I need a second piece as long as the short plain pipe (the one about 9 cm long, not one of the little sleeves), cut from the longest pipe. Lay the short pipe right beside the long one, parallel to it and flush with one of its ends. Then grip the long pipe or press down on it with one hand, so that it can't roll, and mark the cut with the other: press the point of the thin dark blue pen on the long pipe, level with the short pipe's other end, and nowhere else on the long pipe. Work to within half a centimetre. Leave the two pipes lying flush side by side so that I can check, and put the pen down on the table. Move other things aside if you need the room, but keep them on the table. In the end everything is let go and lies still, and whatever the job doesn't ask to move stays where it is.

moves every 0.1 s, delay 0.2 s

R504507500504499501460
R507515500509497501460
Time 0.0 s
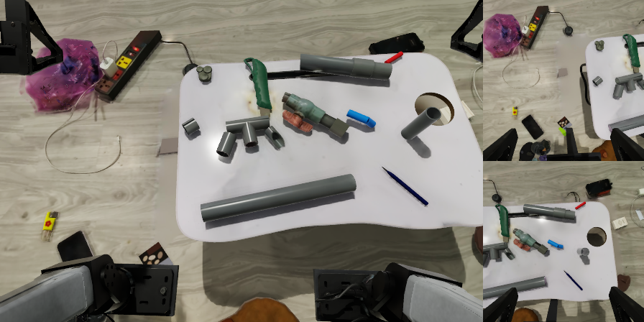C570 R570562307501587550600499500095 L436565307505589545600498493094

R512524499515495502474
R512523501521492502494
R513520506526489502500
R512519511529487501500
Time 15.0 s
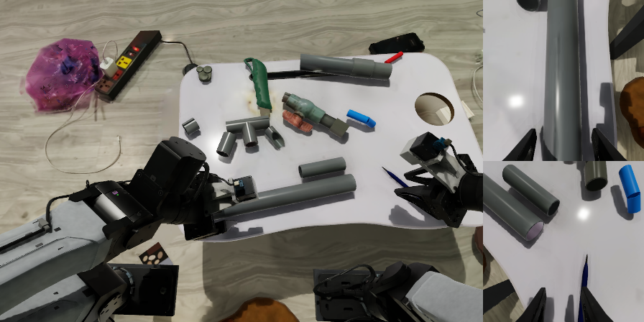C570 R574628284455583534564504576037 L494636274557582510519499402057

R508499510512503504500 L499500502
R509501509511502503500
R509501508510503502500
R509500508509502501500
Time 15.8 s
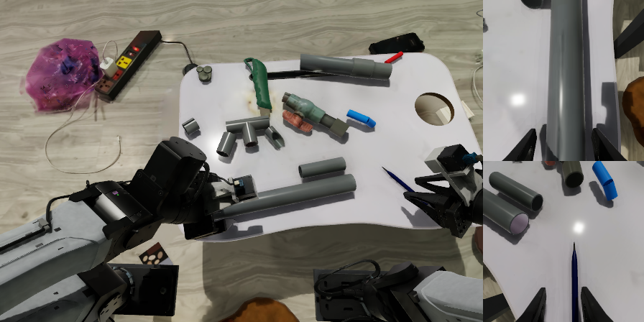C570 R579631283450573546571505570037 L493636275556582512520500402057

R507496509508501499500
R506494510507501498500
R506494510507501498500
R506494510507501498500
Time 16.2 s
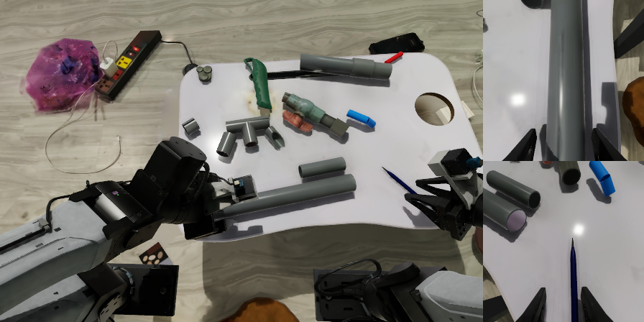C570 R580632282449572548572505569037 L493636275556582512520500402057

R505494510506501499500
R505494508505501499500
R504496506504501499500
R503497504
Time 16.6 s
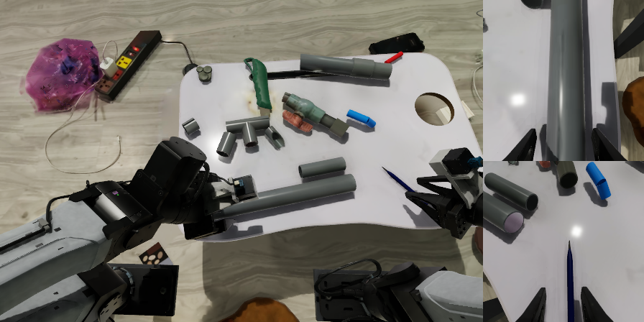C570 R581632284450570550572503569037 L493636275556582512520500402057

R502498502
hold
hold
hold
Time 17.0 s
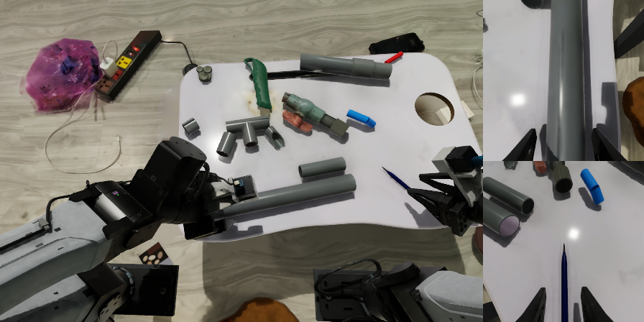C570 R582631285450569552573501568037 L493636275556582512520500402057

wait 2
R500500500500500499488 L501500500500501500460
R500500500500500499488 L501499500500501500460
R500500500499500500493 L500500500500501500463
L500500500500501500466
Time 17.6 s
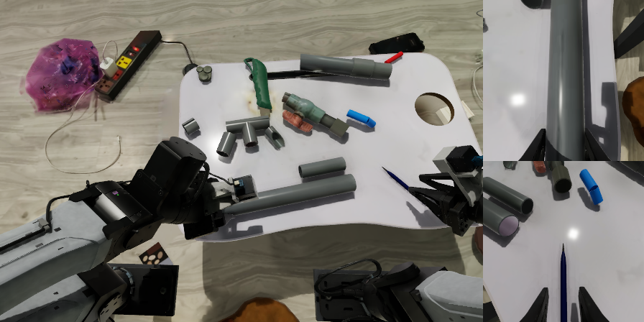C570 R582631285451569553573500568030 L493636275556582512520500402036

L501499500500501500466
L501500499500501500466
R499507499 L501497500
R500512499 L500494500
R500514499 L501493500
R498516499 L500492501
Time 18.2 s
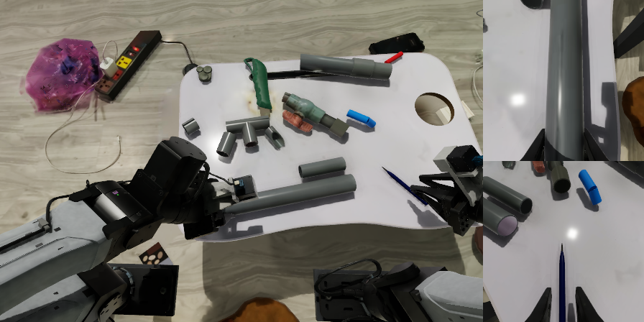C570 R582631285451569553573499568026 L493636275555582511520500402035

R496515498 L500491502
R495516497 L499490503
R495514496 L500491503
R494514496 L499493505
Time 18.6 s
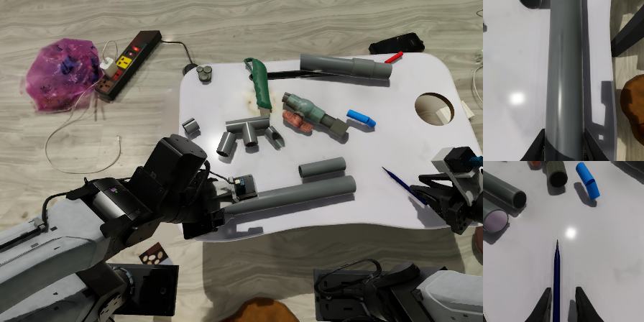C570 R584633286452570554573498568026 L493635274554583510520499402035

R494514496 L499496507
R494512496 L500496506
R494510496 L502496504501501497490
R494508497 L504496502500501497490
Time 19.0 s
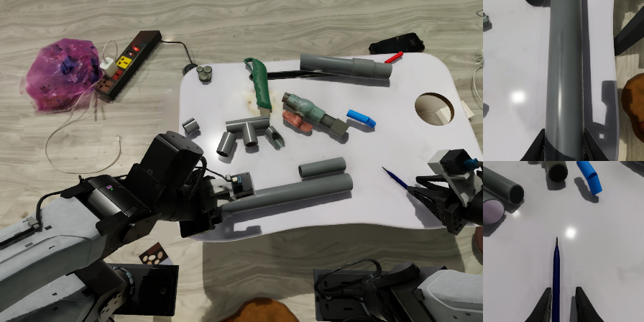C570 R584636286452570554573497568026 L492634276553584511520500402035

R493507496498500502500 L504496502
R493507496498500503500 L504496501
R493507495498500503500 L504496502
R494505496498500503500 L504496502
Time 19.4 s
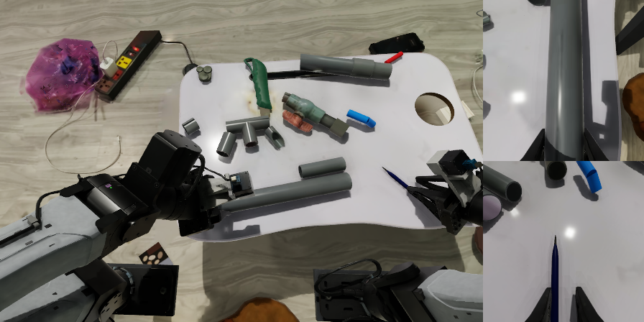C570 R584637286453570554573497568026 L491634276554584511520500402035

R496503498 L503497502
R498502499 L502498502
R498502498 L502499501
R498502498 L501499501
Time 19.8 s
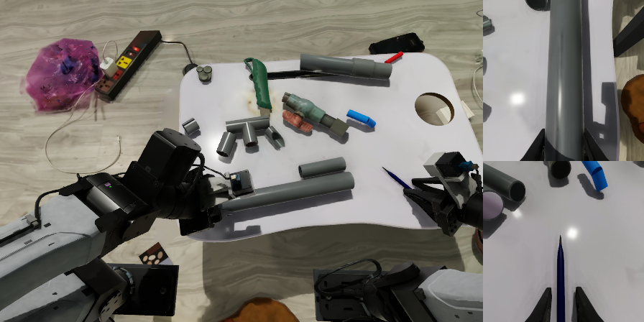C570 R583638285451569553573499568026 L492634276555583510520499402035

R499502498
R499502499
R500501499
R500501498
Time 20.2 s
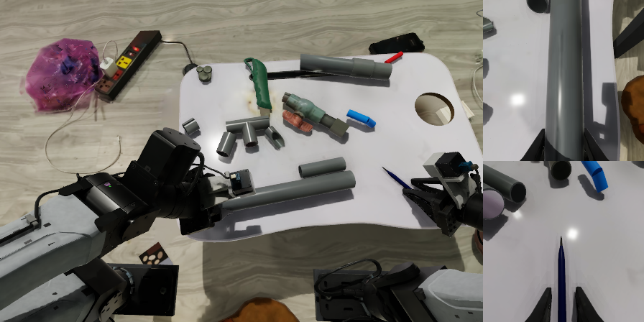C570 R582638285451569553573499568026 L492633276556582511520499402035

R500501498
R500501498
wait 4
R500501499500500500474
R500500500500500500474
R503491502501500498490 L499500502
R503482503501500498494 L499501503
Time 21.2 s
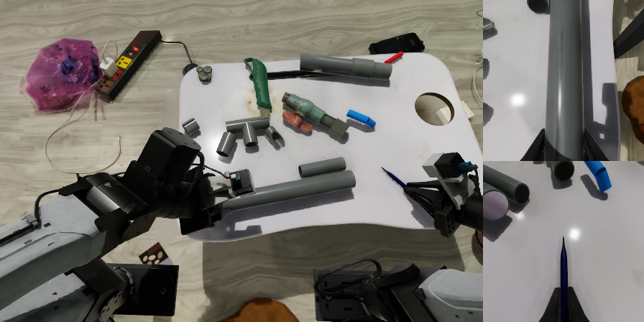C570 R581638285450569552573502568008 L492633276556582511520500402035

R497470500498501496494 L499502504
R491458499496502494494 L499503504
R484456498492505491494 L499505504
R478461496488507491494 L499505503
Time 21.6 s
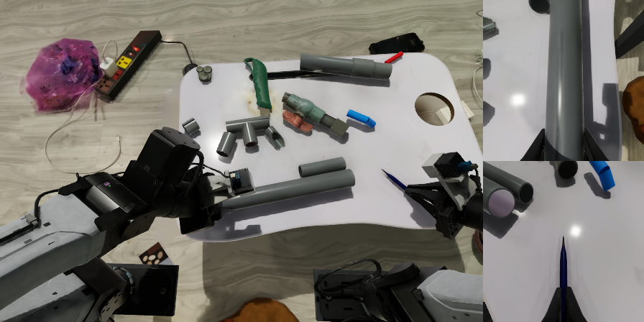C570 R581635284452572550573501569007 L492634277556582511520500402035

R474471492484510493494 L499506502
R474478490481512494494 L499506501
R475483489480513493494 L499507500
R477484489480514491494 L498509499
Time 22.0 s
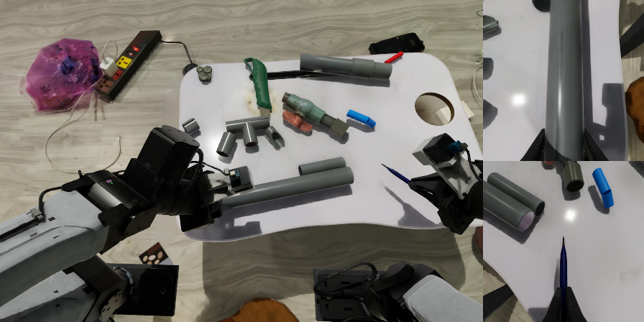C570 R575624283465584542573496568007 L492634278556582512520500402035

R480482490481515489494 L498509498
R483479492482516488494 L497508497
R485477494484517487494 L496508496
R484478495485517486494 L496508495
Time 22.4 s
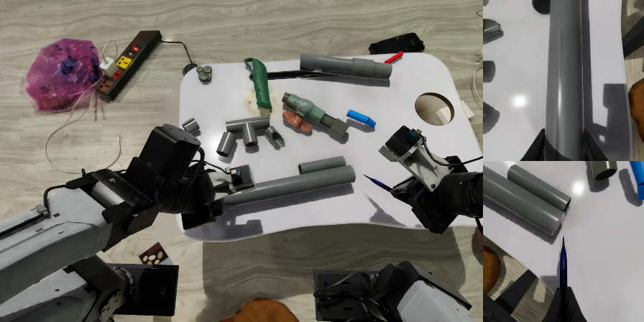C570 R565621278476595523575503566007 L493634279557582512520501402035

R480479493485517486494 L495508495
R478479493486517486494 L495508495
R485483496491516490494 L496508495
R486487498496515494494 L497505497
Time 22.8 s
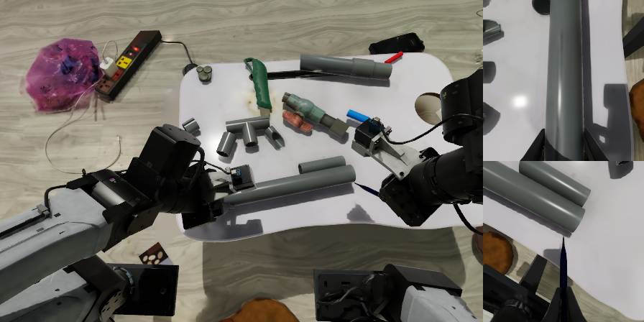C570 R558617276493600504579503561007 L493635279557581512520501402035

R486489500500513497494 L499502499
R481490503502508499494
R481489506503507501494
R483490507504506502494
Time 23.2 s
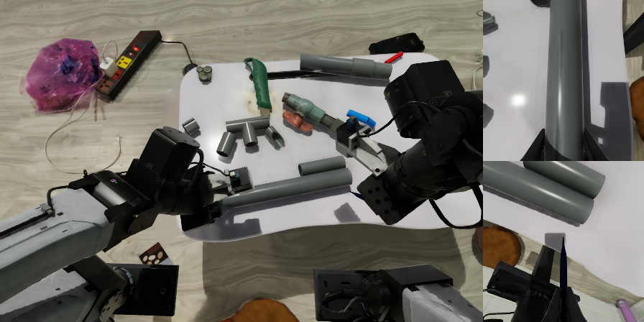C570 R553615273503600494584501554007 L492636278556582511520500402035

R485490507504506502494
R485490507504504503494
R485490507504504503494
R485490507504503503494
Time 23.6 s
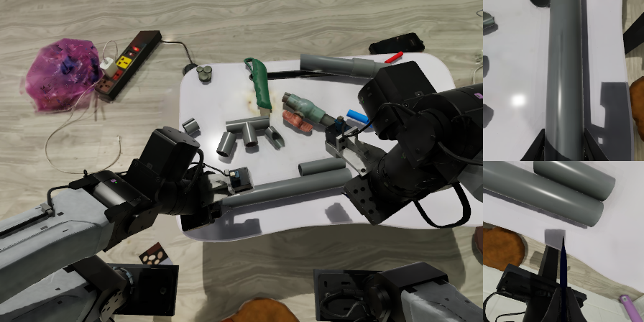C570 R549615272505600492586500551007 L492636278556582511520500402035

R486490507504503503494
R489490507504503504494
R492490507505503504494
R493491507505502504494
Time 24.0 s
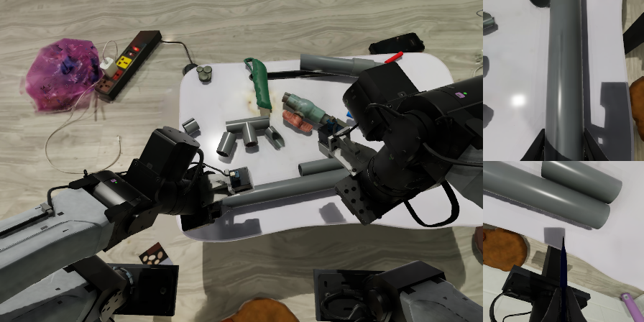C570 R547615272506599491586499550007 L492636278556582511520500402035

R492491507505501504494
R492491507505501504494
R493491506504501504494
R495493504503501503494
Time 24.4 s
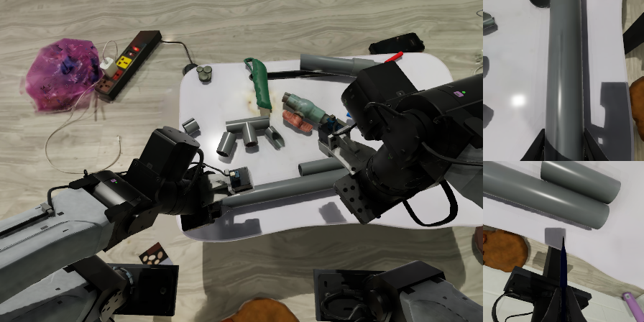C570 R547615273506600492587499549007 L492636278556582511520500402035

R497497502
R498499500
R498500499
hold
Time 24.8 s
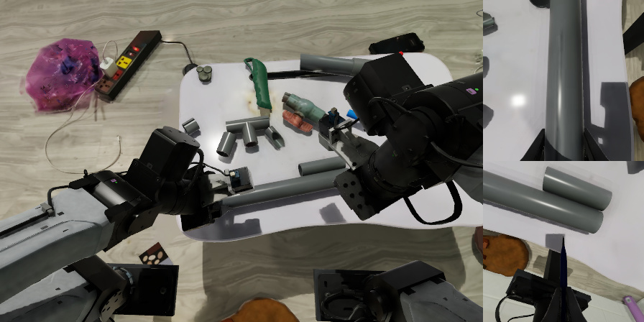C570 R546613274504600495588499548007 L492636278556582511520500402035

hold
hold
hold
hold
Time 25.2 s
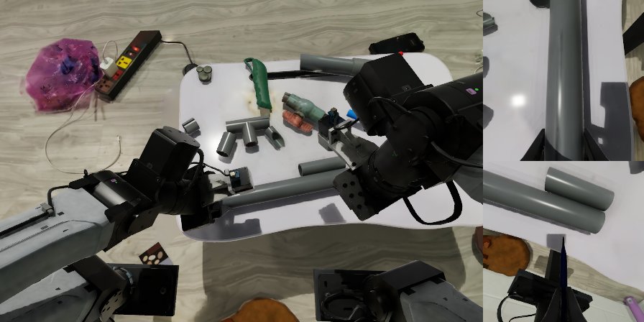C570 R545613274503600495588500548007 L492636278556582511520500402035

R496501500
R492502500 L500500500
R486503501
R484504502
R487504503
R488505505
